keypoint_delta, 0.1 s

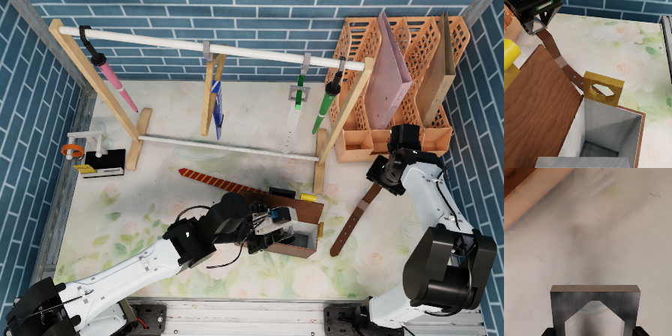R 372 838 313, 16 96 21, 82 -1 -57, 41. L 77 721 153, 88 46 13, 16 -1 -99, 41. Camera 922, 0 92 38, 100 0 0

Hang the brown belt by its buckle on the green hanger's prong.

R475430458563470534498471583 L513510504462546541475544459
